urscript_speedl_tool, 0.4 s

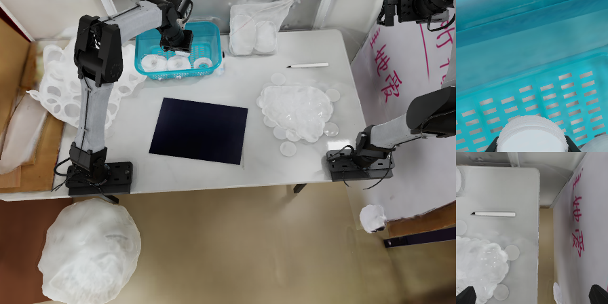R 423 553 579, -5 88 47, 100 0 9, 95. L -176 832 733, 9 96 27, 98 -3 -20, 50. Camera 872, -1 93 37, 100 1 0

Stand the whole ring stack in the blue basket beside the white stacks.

speedl(in_tool([0.000, 0.000, 0.000, 0.00, 0.00, 0.00]), a=5) # right
rq_move(0) # right
speedl(in_tool([0.001, -0.001, 0.000, 0.00, 0.01, 0.00]), a=5) # left
rq_move(142) # left
